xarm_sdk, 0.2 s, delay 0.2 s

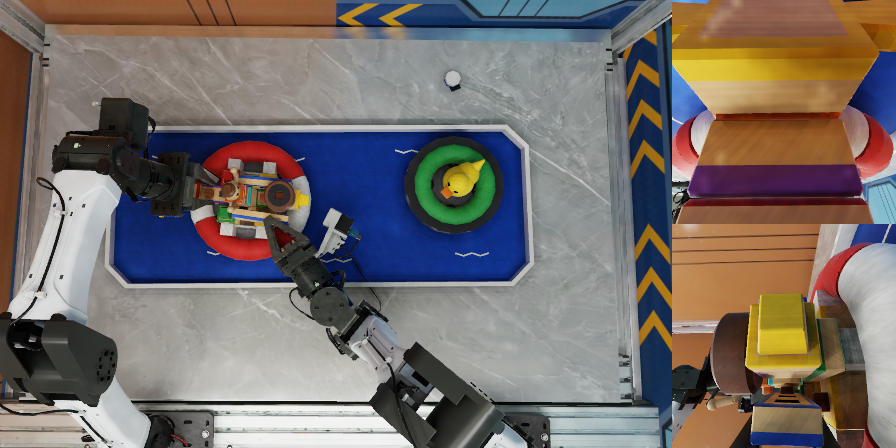R 374 94 87, 80 61 -3, -4 0 -100, 31. L 429 212 72, -4 -50 -87, 100 -9 1, 31. Camera 301 -10 860, 10 -1 -100, 1 -100 1
right.set_servo_cartesian([373.7, 94.2, 87.5, -91.9, 1.8, -52.8])
right.set_gripper_position(280)
left.set_servo_cartesian([429.3, 211.9, 72.5, 179.3, 29.8, 84.5])
left.set_gripper_position(280)

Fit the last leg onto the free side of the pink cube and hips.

right.set_servo_cartesian([396.2, 72.7, 89.2, -90.2, 0.6, -57.3])
right.set_gripper_position(0)
left.set_servo_cartesian([413.3, 211.7, 70.5, 183.3, 29.6, 85.4])
left.set_gripper_position(0)
